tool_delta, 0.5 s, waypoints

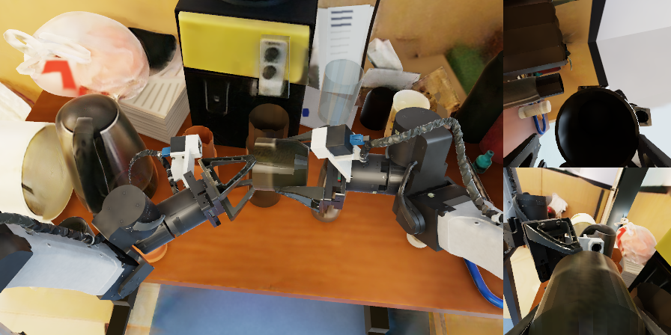R 58 485 358, -98 12 19, 15 -24 96, 75. L 5 500 353, 87 -20 46, -9 -97 -24, 92. Camera 735, 1 81 59, 100 -1 0

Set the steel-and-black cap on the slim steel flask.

R529513460493464473459 L514419444542530568501
